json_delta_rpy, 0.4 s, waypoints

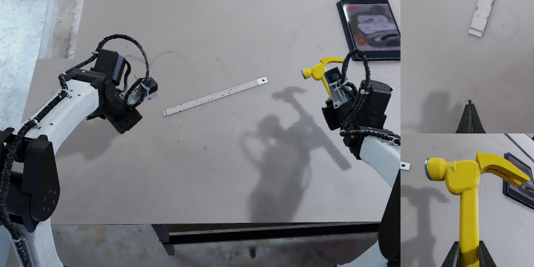R 475 -361 104, 80 -3 -60, 27 -88 40, 22. L 425 175 60, 17 -22 -96, -77 -64 1, 0. Camera -4 4 874, 44 -1 -90, 0 -100 2

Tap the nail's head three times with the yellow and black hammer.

{"right": {"position": {"x": -10.3, "y": -60.3, "z": -41.8}, "rotation": {"roll": 12.5, "pitch": 14.3, "yaw": -4.9}, "grip": 0.00}, "left": {"position": {"x": -19.9, "y": 20.7, "z": -11.1}, "rotation": {"roll": 11.3, "pitch": 9.2, "yaw": -0.6}}}
